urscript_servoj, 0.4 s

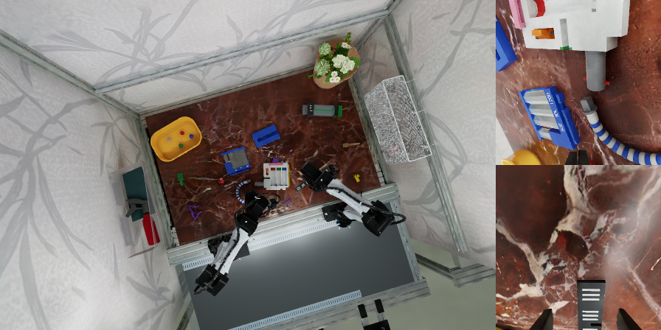R joints 32 84 45 -50 0 103, 189 -184 43, 1 2 -100, -94 -34 -2, 47. L joints -51 68 37 -28 -17 63, 217 115 102, 54 -19 -82, -77 27 -57, 0. Camera 285 116 1378, 5 -1 -100, -27 -96 0
servoj([0.5640, 1.4584, 0.7830, -0.8695, -0.0082, 1.7896]) # right
rq_move(126) # right
servoj([-0.8915, 1.1916, 0.6513, -0.4893, -0.2943, 1.1011]) # left
rq_move(255) # left

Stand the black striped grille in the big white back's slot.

servoj([0.5731, 1.5045, 0.7193, -0.7777, 0.0018, 1.7911]) # right
rq_move(125) # right
